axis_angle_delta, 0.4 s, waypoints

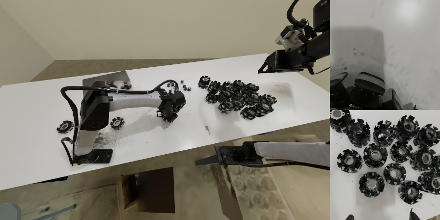R 287 -425 337, 54 -17 -82, -10 -99 13, 48. L 230 -26 21, 13 -15 -98, -79 -62 0, 46. Camera -61 1 573, 54 1 -84, 0 -100 -1

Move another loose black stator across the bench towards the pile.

right position: -0.1 4.6 -2.5; rotation: -0.22 0.25 0.94 5.4; gripper: 4.7
left position: 0.9 -1.6 6.6; rotation: -0.83 -0.55 0.12 1.8; gripper: 4.7
